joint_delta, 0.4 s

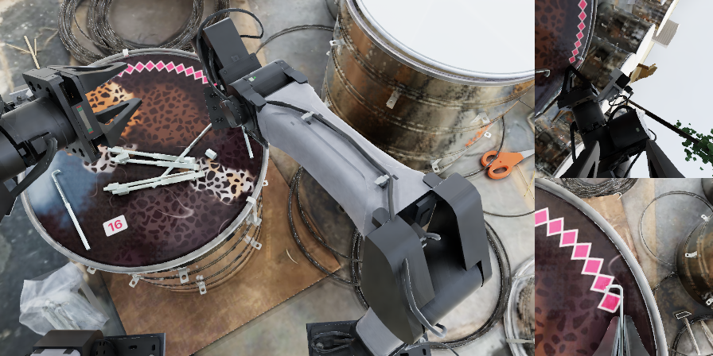R joints 31 102 84 -39 11 15, 407 -21 473, 55 11 -83, 20 -98 0, 6. L joints -4 60 61 -23 37 -102, 324 111 646, 70 -64 -32, 50 12 86, 44. Camera 35 -46 1038, 37 -3 -93, -6 -100 1

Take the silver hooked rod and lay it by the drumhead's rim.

R500500500500501500513 L500500500500500500501
